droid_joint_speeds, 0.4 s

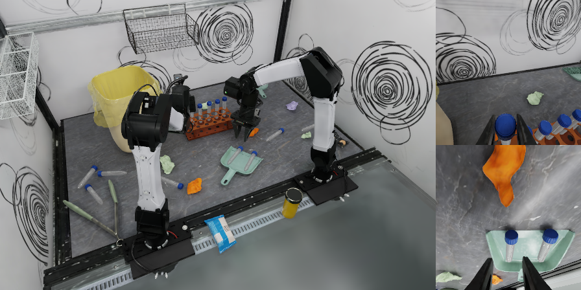R joints 30 104 73 -60 -14 85, 258 -110 68, -13 21 -97, -83 -56 -1, 31. L joints -32 106 55 40 -16 -4, 464 60 175, 94 -28 -19, -28 -96 2, 20. Camera -439 297 792, 66 -29 -69, -40 -92 0

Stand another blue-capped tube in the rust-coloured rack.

[0.00, 0.01, -0.03, 0.04, 0.00, 0.00, 0.68, 0.00, -0.01, 0.01, -0.02, 0.01, 0.00, 0.93]
